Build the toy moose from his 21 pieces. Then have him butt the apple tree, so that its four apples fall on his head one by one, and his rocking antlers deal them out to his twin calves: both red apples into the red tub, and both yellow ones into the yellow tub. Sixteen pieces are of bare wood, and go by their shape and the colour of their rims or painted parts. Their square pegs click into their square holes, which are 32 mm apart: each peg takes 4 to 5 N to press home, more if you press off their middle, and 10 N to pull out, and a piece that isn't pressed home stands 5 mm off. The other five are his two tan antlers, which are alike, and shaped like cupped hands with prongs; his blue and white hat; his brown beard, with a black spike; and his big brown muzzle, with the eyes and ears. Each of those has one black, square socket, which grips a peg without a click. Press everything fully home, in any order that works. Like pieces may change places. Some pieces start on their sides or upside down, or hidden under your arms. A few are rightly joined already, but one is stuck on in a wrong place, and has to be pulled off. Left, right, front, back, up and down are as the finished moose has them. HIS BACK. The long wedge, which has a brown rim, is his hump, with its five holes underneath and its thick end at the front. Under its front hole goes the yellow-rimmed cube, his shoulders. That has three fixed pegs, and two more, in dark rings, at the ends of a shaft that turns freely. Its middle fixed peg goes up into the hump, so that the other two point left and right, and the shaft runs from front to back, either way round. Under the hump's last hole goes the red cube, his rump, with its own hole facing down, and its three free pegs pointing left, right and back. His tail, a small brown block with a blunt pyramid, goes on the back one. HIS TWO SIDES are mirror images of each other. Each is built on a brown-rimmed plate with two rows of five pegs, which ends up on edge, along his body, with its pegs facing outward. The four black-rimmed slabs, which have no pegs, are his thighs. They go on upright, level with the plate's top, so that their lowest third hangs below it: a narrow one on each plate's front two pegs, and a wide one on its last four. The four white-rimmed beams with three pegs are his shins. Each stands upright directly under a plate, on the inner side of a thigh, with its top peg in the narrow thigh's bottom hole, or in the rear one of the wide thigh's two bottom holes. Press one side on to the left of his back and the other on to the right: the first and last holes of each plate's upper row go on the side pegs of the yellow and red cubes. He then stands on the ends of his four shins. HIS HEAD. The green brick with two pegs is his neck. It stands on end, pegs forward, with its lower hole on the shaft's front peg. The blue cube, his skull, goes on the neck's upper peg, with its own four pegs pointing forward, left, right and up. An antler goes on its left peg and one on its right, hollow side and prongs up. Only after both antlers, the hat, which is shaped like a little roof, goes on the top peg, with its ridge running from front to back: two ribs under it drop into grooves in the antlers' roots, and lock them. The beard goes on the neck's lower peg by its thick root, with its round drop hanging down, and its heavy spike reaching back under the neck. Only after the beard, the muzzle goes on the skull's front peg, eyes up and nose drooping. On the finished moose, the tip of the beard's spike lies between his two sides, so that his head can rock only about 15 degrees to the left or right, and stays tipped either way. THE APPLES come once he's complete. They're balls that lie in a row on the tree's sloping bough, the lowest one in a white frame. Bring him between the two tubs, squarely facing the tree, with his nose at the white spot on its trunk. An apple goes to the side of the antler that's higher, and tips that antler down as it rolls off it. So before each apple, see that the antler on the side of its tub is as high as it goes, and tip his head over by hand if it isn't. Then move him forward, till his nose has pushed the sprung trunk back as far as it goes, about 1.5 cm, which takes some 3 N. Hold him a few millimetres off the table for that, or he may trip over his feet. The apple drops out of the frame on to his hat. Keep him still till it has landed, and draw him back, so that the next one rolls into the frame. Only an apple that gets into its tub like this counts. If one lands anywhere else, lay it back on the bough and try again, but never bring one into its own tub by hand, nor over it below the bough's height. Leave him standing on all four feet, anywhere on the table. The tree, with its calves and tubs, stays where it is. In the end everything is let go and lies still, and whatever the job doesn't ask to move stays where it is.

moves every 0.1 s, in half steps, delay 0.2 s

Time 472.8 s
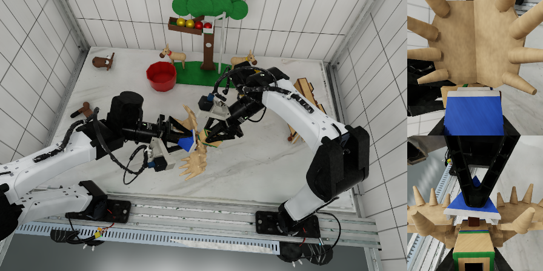C561 R502659336427560468478523595031 L491660332592539502463589474047

hold
hold
hold
L500498502
